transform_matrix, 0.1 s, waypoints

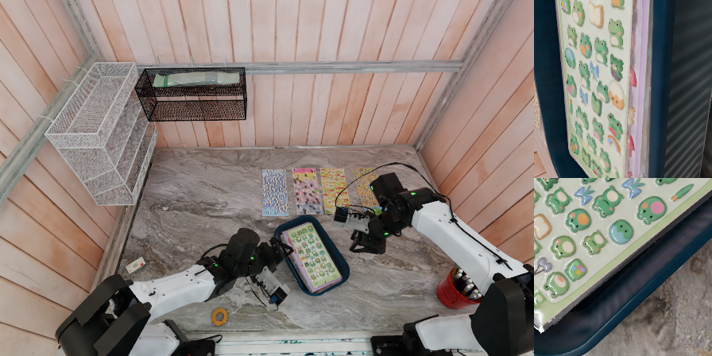R 243 -179 142, 5 40 -92, 94 -32 -9, 34. L 221 25 96, 34 -73 -59, -25 54 -81, 88. Camera -108 68 874, 63 -1 -78, -2 -100 -1
right matrix: 0.330 0.942 0.054 0.243 0.858 -0.323 0.399 -0.179 0.394 -0.086 -0.915 0.142; gripper: 0.034
left matrix: -0.906 -0.250 0.341 0.221 -0.423 0.535 -0.731 0.025 0.000 -0.807 -0.591 0.096; gripper: 0.088

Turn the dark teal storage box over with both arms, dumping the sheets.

right matrix: 0.268 0.961 0.075 0.206 0.918 -0.278 0.283 -0.154 0.293 -0.007 -0.956 0.130; gripper: 0.035
left matrix: -0.906 -0.247 0.345 0.221 -0.424 0.529 -0.735 0.025 -0.001 -0.812 -0.584 0.097; gripper: 0.089
